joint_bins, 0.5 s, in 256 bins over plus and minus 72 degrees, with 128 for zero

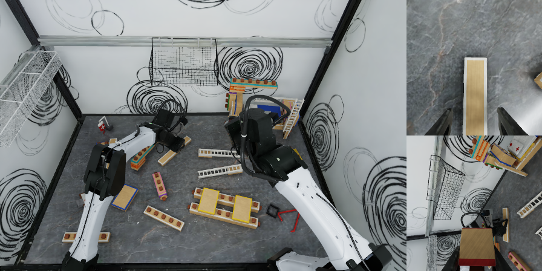R joints 29 71 78 -33 13 80, 353 -151 365, 88 22 -42, -32 -38 -87, 31. L joints -23 140 114 -33 8 14, 533 49 39, 41 -34 -85, -64 -77 0, 52. Camera -131 -49 897, 64 -2 -77, -1 -100 1

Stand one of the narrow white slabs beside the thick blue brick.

128 128 128 128 128 128 0 128 127 126 129 128 129 147
